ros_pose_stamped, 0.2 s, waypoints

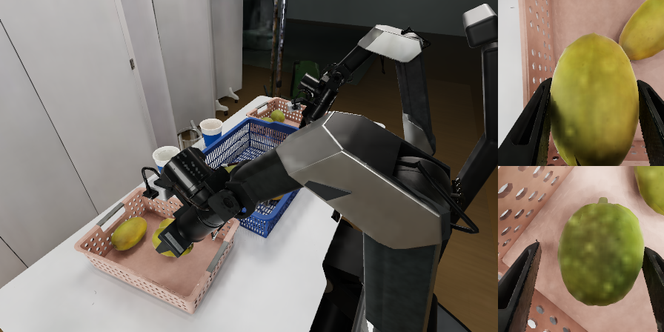R 375 -276 36, 33 28 -90, 51 -85 -8, 69. L 410 344 124, 63 15 -76, 5 -99 -15, 59. Camera 117 553 561, 39 -68 -62, -87 -50 0
right_pose: {position: {x: 0.3745, y: -0.2765, z: 0.0361}, orientation: {x: -0.942, y: -0.252, z: -0.199, w: 0.096}}
right_gripper: {position: 0.0687}
left_pose: {position: {x: 0.4103, y: 0.3444, z: 0.1235}, orientation: {x: -0.939, y: 0.001, z: -0.333, w: 0.081}}
left_gripper: {position: 0.0589}

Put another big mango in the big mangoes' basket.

right_pose: {position: {x: 0.3767, y: -0.2704, z: 0.0887}, orientation: {x: -0.933, y: -0.266, z: -0.218, w: 0.105}}
right_gripper: {position: 0.0696}
left_pose: {position: {x: 0.4192, y: 0.3476, z: 0.0756}, orientation: {x: -0.935, y: -0.048, z: -0.343, w: 0.075}}
left_gripper: {position: 0.0485}
